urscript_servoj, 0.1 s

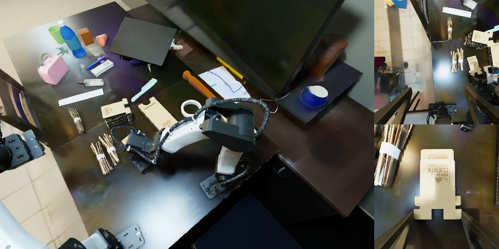R joints 49 92 42 -14 16 30, 252 -9 17, 48 13 -87, 26 -97 0, 88. L joints 14 77 98 -84 6 10, 273 278 303, 47 0 -89, 3 -100 2, 94. Camera -111 23 767, 45 -29 -85, -53 -85 1
servoj([0.8589, 1.5988, 0.7260, -0.2523, 0.2860, 0.5316]) # right
rq_move(17) # right
servoj([0.2432, 1.3477, 1.7172, -1.4710, 0.1108, 0.1811]) # left
rq_move(0) # left

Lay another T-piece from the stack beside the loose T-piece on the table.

servoj([0.8591, 1.5988, 0.7251, -0.2522, 0.2864, 0.5323]) # right
rq_move(0) # right
